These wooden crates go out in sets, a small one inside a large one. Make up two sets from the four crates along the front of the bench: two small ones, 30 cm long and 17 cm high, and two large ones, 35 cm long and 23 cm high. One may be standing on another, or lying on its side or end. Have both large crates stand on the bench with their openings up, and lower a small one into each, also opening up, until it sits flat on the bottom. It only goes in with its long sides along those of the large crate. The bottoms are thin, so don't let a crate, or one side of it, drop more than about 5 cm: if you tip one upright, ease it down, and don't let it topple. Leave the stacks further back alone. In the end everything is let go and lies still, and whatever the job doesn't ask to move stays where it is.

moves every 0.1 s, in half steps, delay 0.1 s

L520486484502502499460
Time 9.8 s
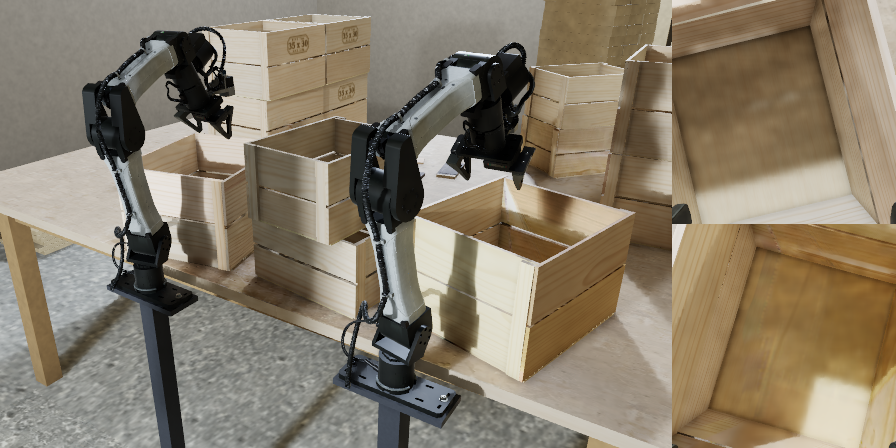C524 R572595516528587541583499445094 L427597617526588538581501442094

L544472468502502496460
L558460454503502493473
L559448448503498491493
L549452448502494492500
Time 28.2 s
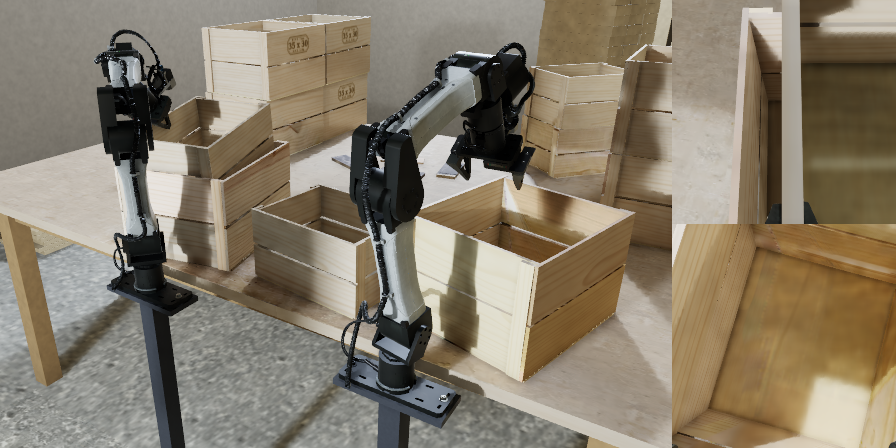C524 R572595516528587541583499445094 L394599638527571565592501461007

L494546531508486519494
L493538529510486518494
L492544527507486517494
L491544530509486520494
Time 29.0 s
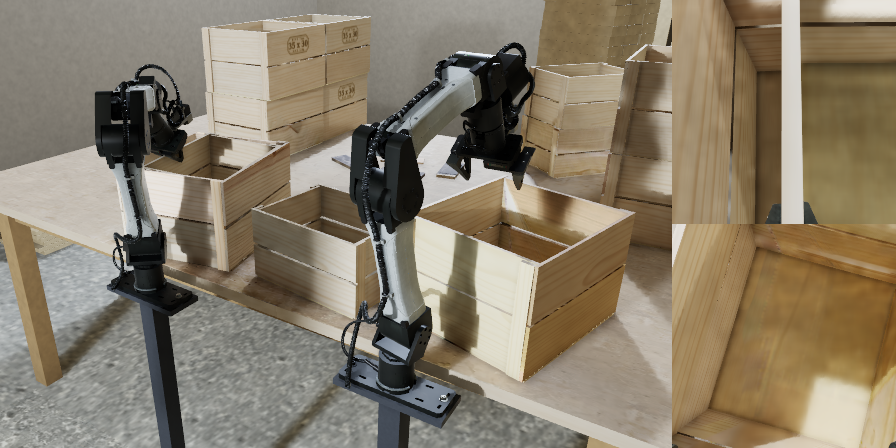C524 R572595516528587541583499445094 L399621638522577561592506460007

L490542521508494509494
L490516521511494509494
L491508523510496508494
L493508522509496503494
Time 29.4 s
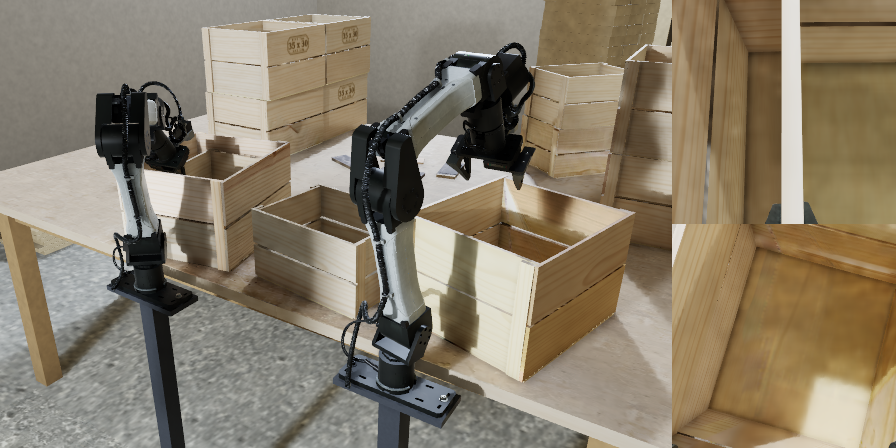C524 R572595516528587541583499445094 L399631637522578559592504461007

L493508519507496503494
L496512515504496502494
L497512514503498501494
L497516514500498500494
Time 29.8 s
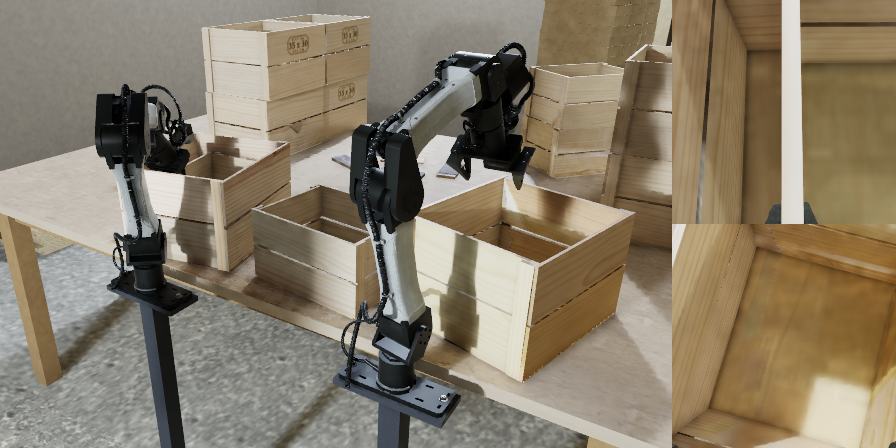C524 R572595516528587541583499445094 L399633638522578559592504461007

L497516514
L499518513498498501494
L499524510
L499528510496498501494
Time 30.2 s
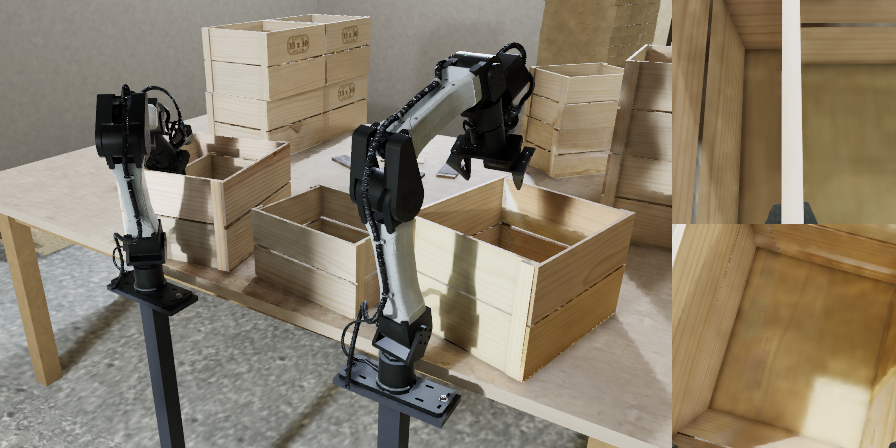C524 R572595516528587541583499445094 L399633637523577559592502461007

L498530508
L498526511
L497526509
L497524509
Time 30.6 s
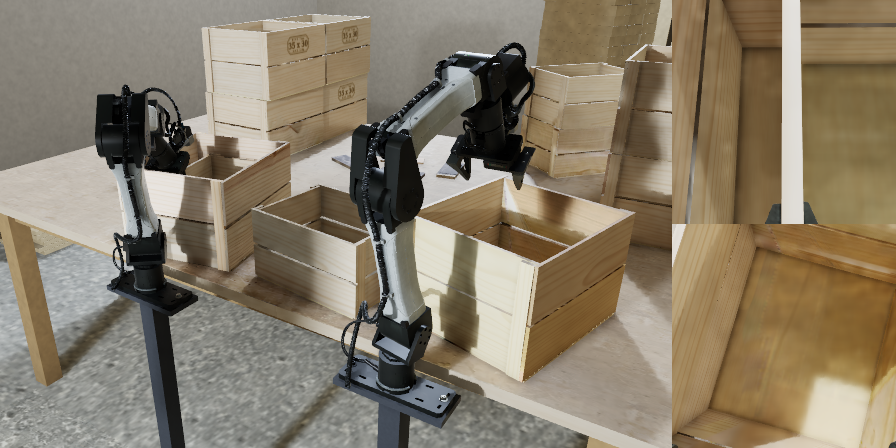C524 R572595516528587541583499445094 L399634637523577559592501462007

L498524511
L498524511
L497524509
L497522509
L496518508
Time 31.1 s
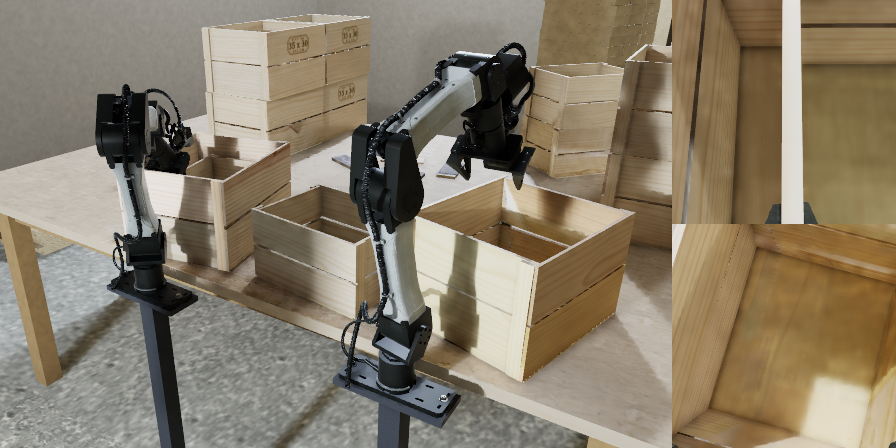C524 R572595516528587541583499445094 L400635637524577558592500462007

L496518508
L496518508
L496518508
L496518508
L496518508
L496518508
L496518508
L496518508
L496518508
R478504507498490501460 L496518508498498504524
R455508516497480502460 L496518508498498504524
R429514524495468503473 L489498498494498506518
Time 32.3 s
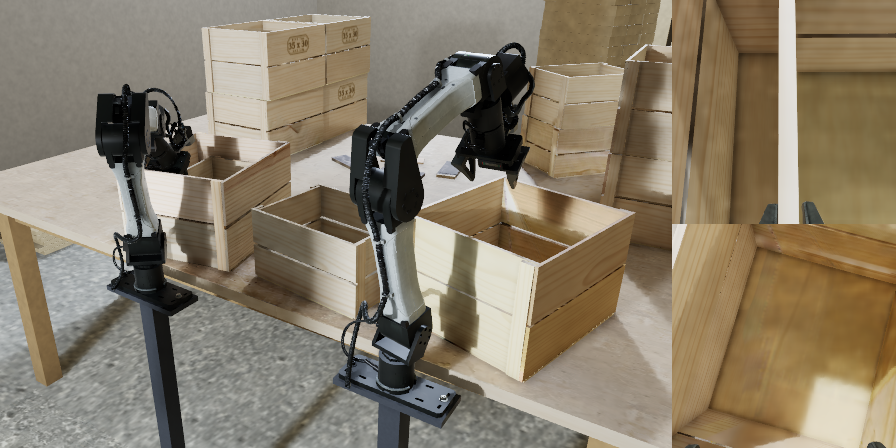C524 R571595517527587541584499446065 L401633639527575561592499461020

R412518523493460504493 L474488476486494512500
R427512510495468503500 L471486471483492514500
R425508507497466502500 L471460464483492514500
R421510508498464504500 L469446454483492514500
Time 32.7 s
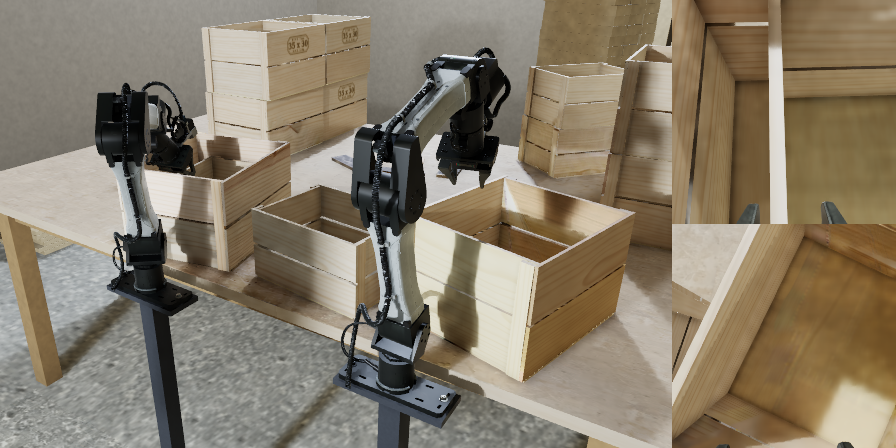C524 R561598522519588543592499461048 L403629642529572563591499459029

R425510507498466504500 L468456449480492513500
R426510504498466504500 L468448445486492514519
R426508504498466504500 L468446442487492516519
R424510505499466506500 L468444442490492517510
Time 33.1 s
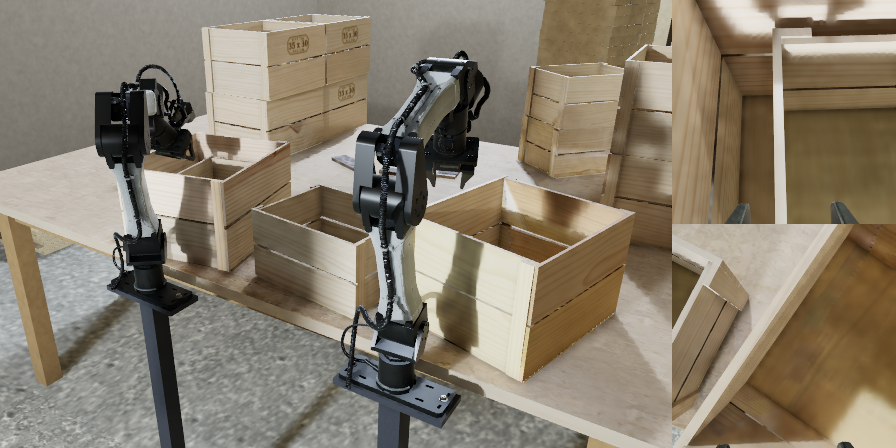C524 R552600525511589544597499477048 L403618641529570565591500459042

R418510507501462504500 L465434451499490520500
R412512509501458504500 L461434456507488522500
R428506508502464503500 L462456461505486521500
R429504512505464504500 L458466466506486523500
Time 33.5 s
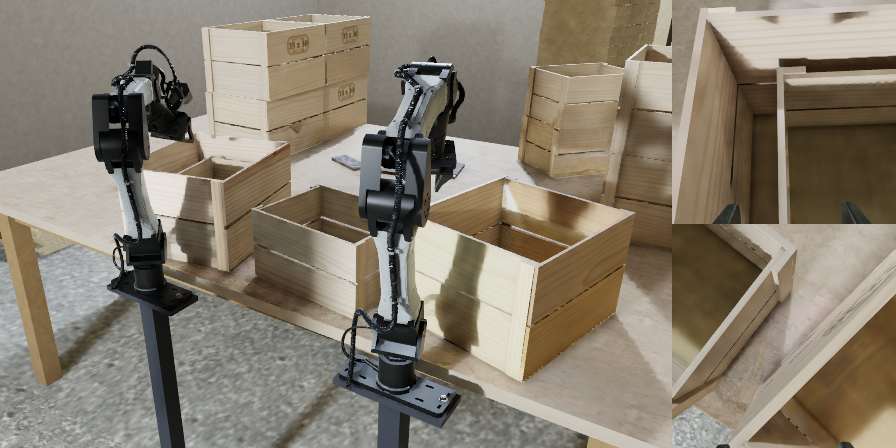C524 R540603528501590543600501497048 L402605639529564571591504459047

R424506515508462504500 L454472475506484523500
R432504514508466504500 L455480480503484522500
R429502519511464505500 L454486482501484523500
R425498521512462504500 L454490485500484522500
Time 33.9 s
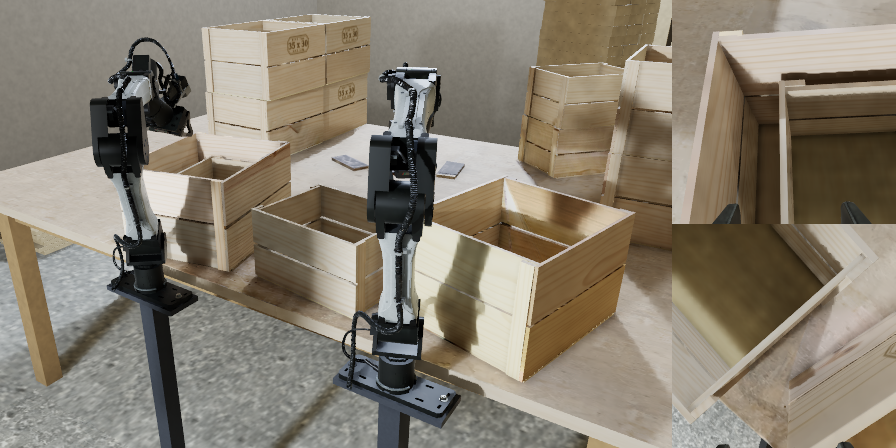C524 R530605530492591541599503514048 L403601638528561574591507460047

R431500520512466504500 L454492485498484523500
R428502522512464504500 L454494485498484523500
R425504524513462505500 L456494484497484521500
R431502523511466505500 L456494484497484521500
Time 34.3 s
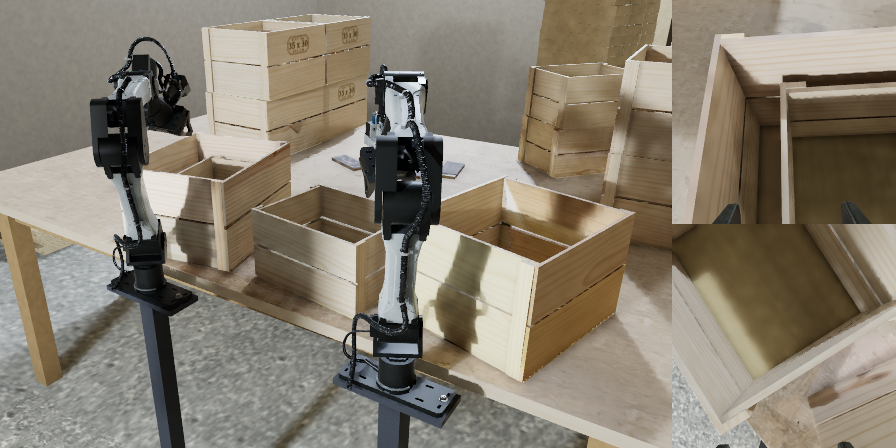C524 R519607533484590541595503530048 L402600638528560575591508460047

R426506526512464507500 L460498484496484519500
R421512529512462507500 L469508482491488516500
R427514528509466506500 L478520486488490511500
R424518530511466505500 L483522490489492505500
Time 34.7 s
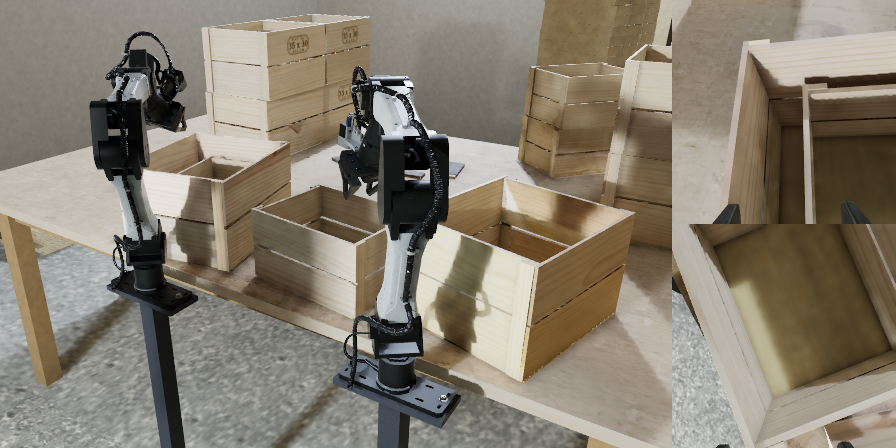C524 R508608535475588541588503547048 L398597637520560578592515464047

R420518532512464507500 L491518494492494503500
R421520529512466507500 L496512498
R422528531513466508500 L500508500
R427532532513470508500 L503506501
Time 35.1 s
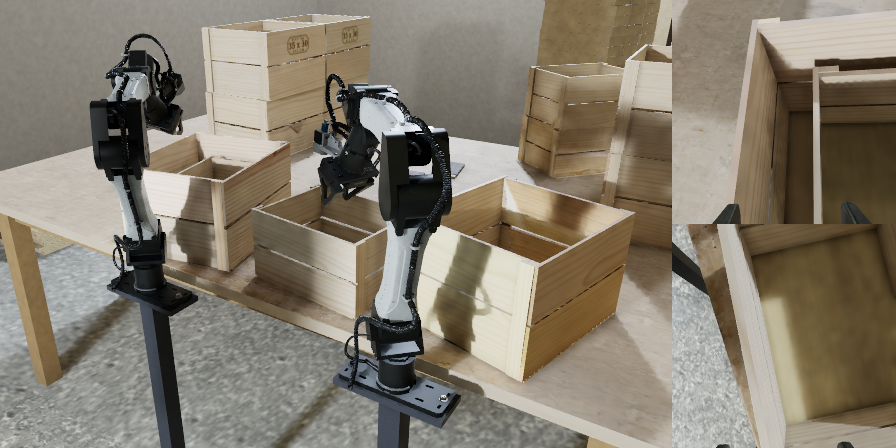C524 R498612539468586539579502561048 L396599636516563576593517467047

R431532530513472508500 L503506501
R438526530513476508500 L504506502
R452522525512482507500 L504506502
R464520522509488506500 L504504502
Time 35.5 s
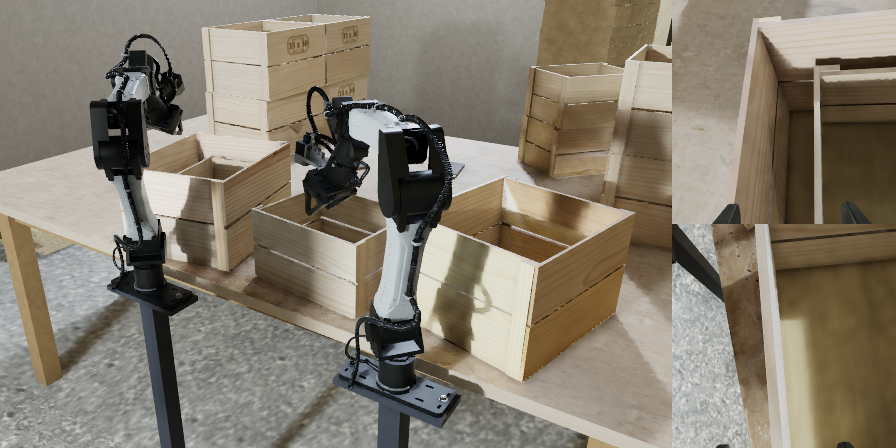C524 R489618542462585537572502569048 L396599636516563576593517467047

R472520519508490504500 L503504501
R475520517506492506500 L503504501
R477518513506492506500 L503504501
R478516510503492505500 L504502502
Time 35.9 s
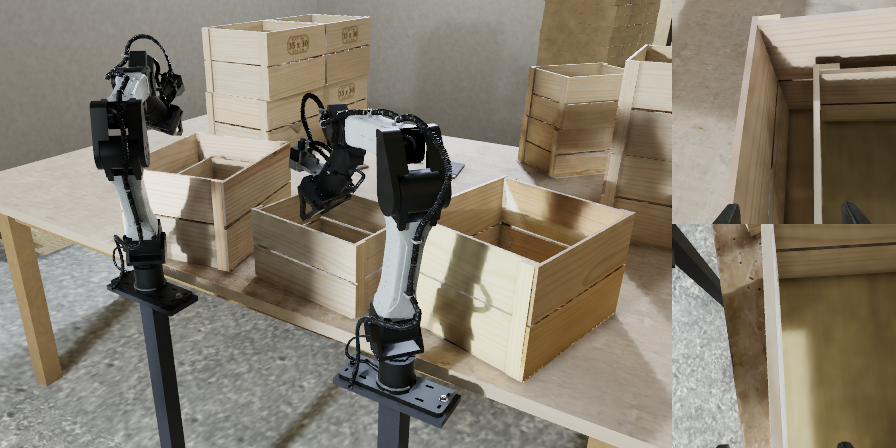C524 R487622544461584538570501571048 L396600636516563576593516467047

R478514510503492505500
R478516510503492505500 L501496502
R478514507503494505500
R482508505503494505500 L501496502
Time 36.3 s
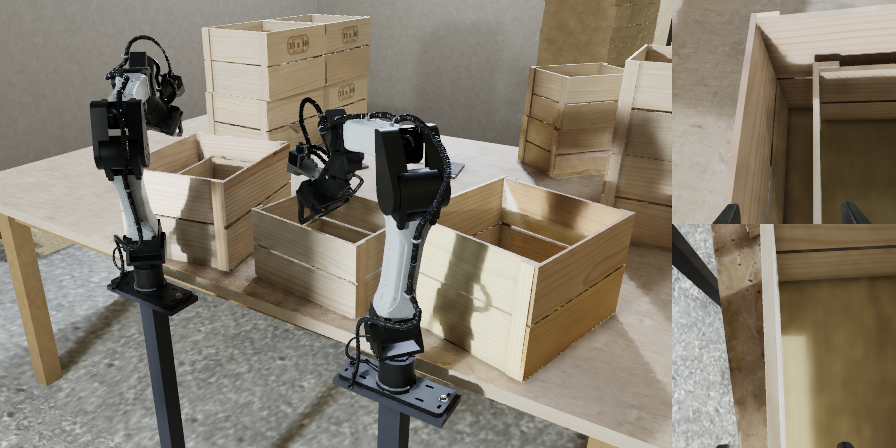C524 R486624545460583538570500572048 L396600636516564575593516467047

R483502504503494505500 L504496502
R486502505502494503500 L504496502
R485502503502494503500 L501498502
R487502502501494504500
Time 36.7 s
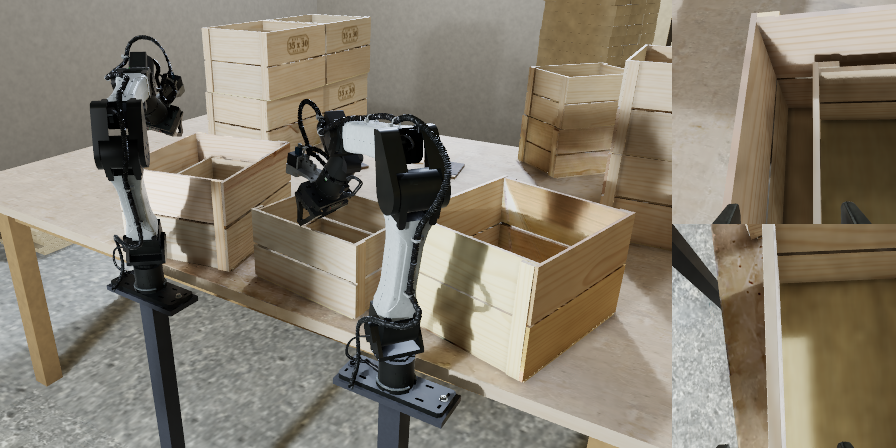C524 R485625545460583539569500572048 L396600636516564575593516467047

R488502501
R493502500
R496502501
hold
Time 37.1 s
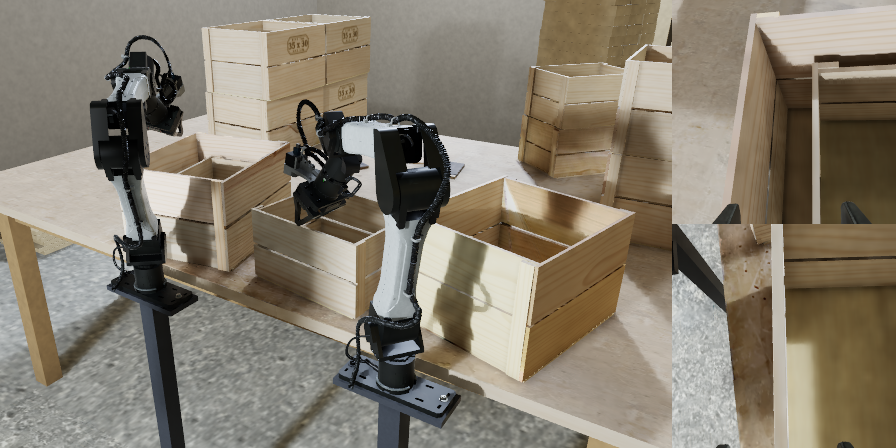C524 R484625545458582538568501574048 L396600636516564576593516467047

hold
hold
hold
R497518502
R493534507
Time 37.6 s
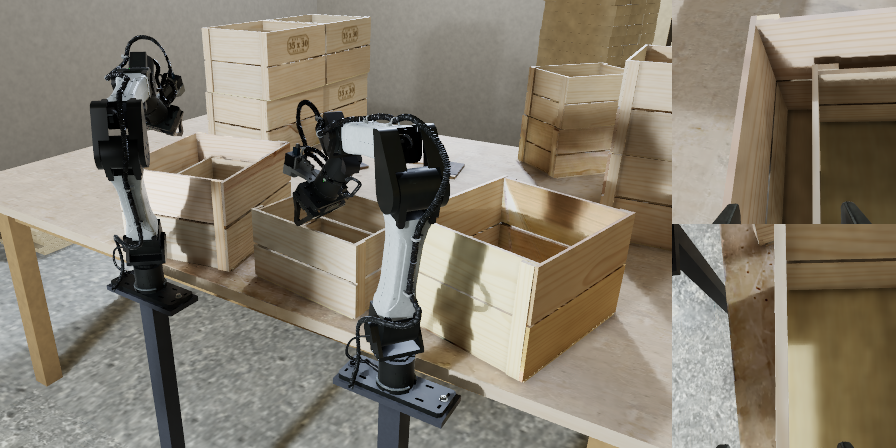C524 R483625545457582538567501574048 L396600636516563576593516467047

R488552511
R485554517
R486544519
R488532522506504501500
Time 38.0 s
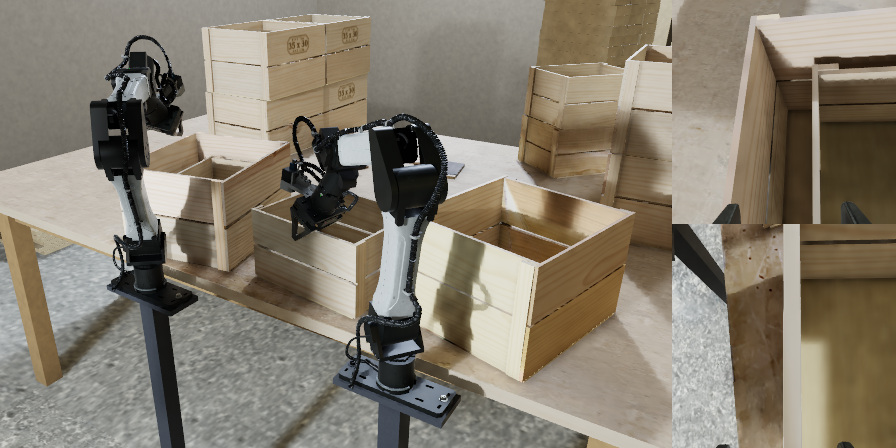C524 R482634545457583535566503575048 L396600636516563576593516467047

R493514519507504500473
R498502516506506501473
R503496512504506499486
R504496509503506501500
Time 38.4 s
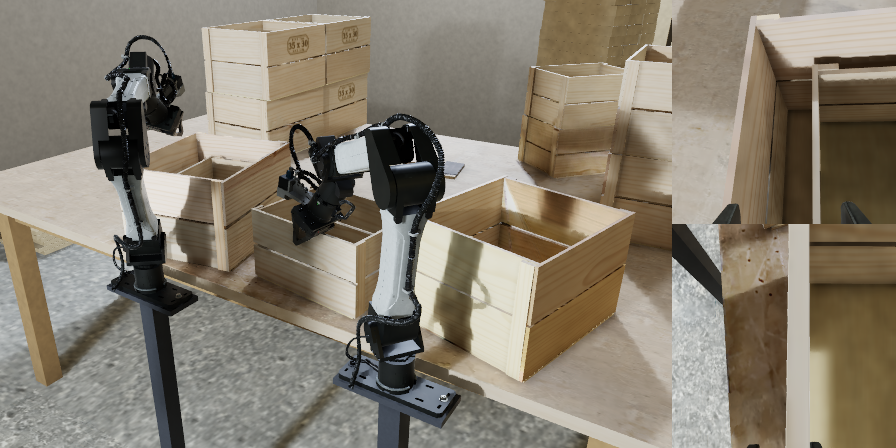C524 R480638547456582536565501576022 L396600636516563576593516467047

R506498506502506499500
R506500506502506499500
R507500503499506498478
R507500503501506497478
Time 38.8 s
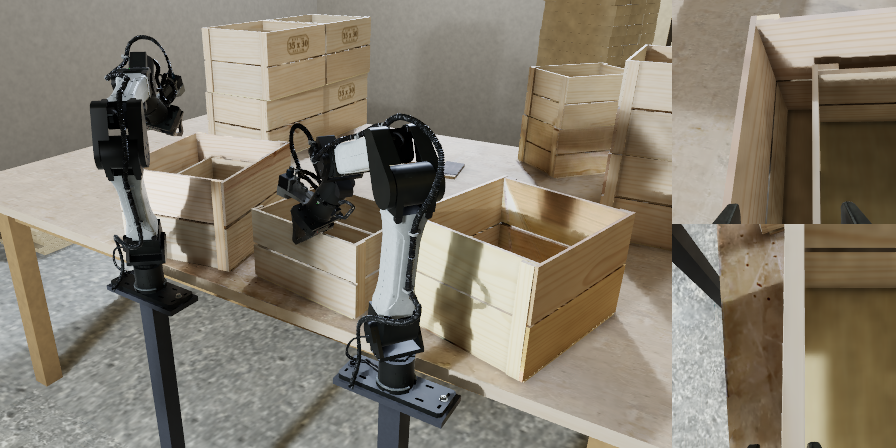C524 R480637547456582537566501575014 L396600636516563576593516467047

R504498502499504498493
R503498501500504500494
R503498501500502500494
R498466511
R492432524
R489402537501502502494
R486380543507500503494
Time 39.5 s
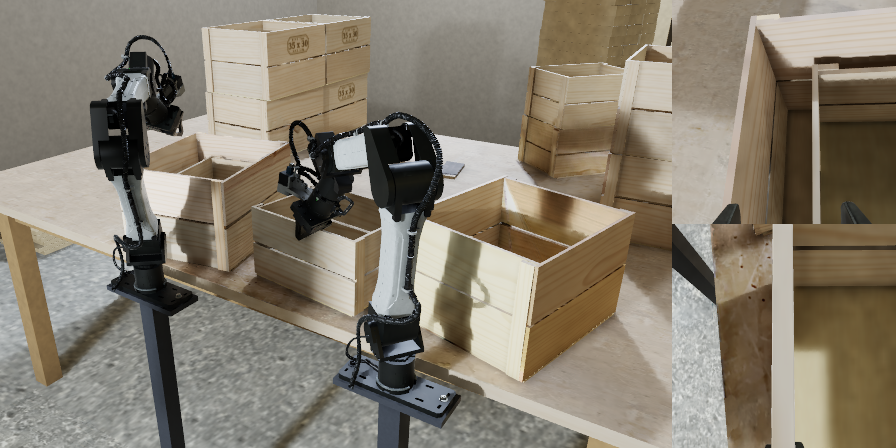C524 R480635549458583536567503574007 L396600636516563576593516467047

R490396531514498503494
R493412526518496502494
R493424526526494502494
R491428530527492504494
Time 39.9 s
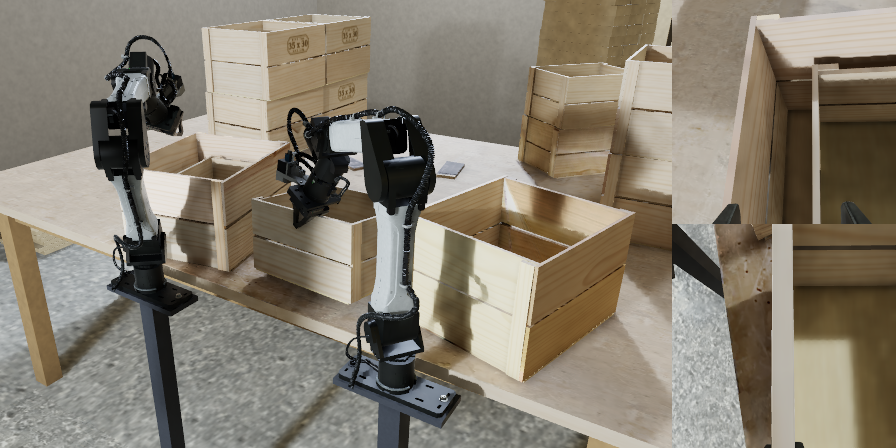C524 R479630550459586530570508571007 L396600636516563576593516467047

R491430530529492504494
R491430533529492504494
R491432533529492504494
R491436533529492504494
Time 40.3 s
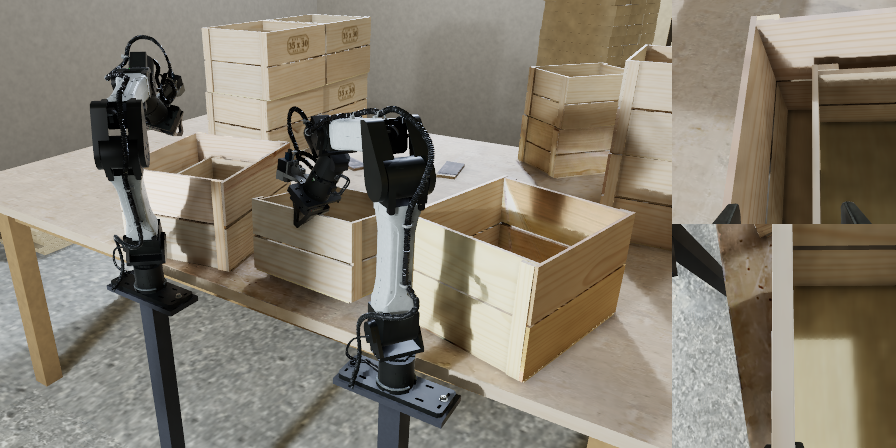C524 R479629549459587529570509571007 L396600636516563576593516467047

R514426532526500492494
R541420525520510479494
R562398531521520474494
R577390535519526468494
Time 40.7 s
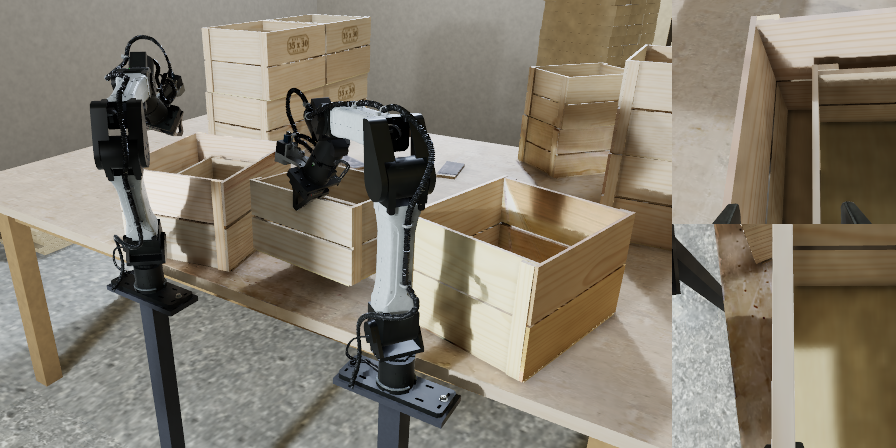C524 R480618553460584536569502572007 L396600636516563576593516467047

R581390537520530469494
R583394541520532469494
R589404539521536471494
R592406537520540472494
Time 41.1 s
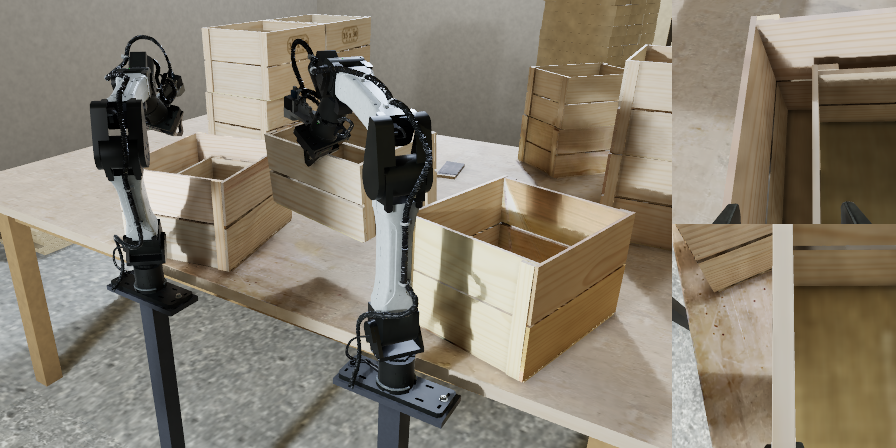C524 R487595557471581551576486564007 L396600636516563576593516467047

R597408533523548477494
R603406532525556480494
R609418526524560486494
R611428522523564492494
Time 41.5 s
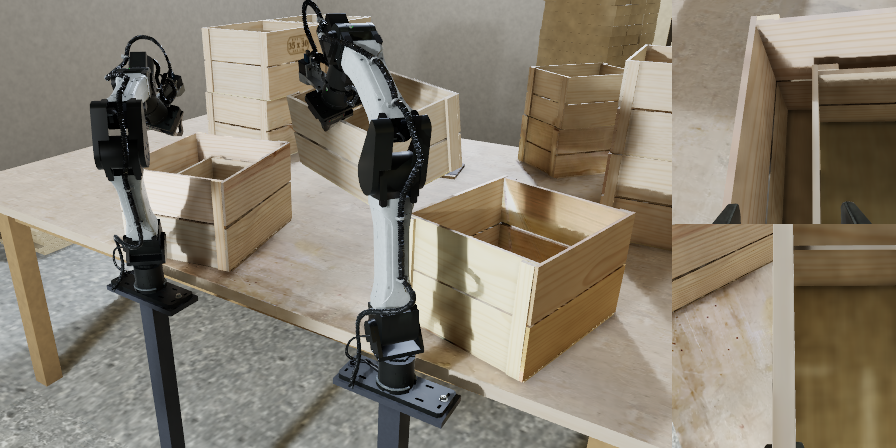C524 R497577559484575564584476549007 L396600636516563576593516467047

R614446515520566494494
R614458512517568496494
R614466505516568499494
R615466502516568499494
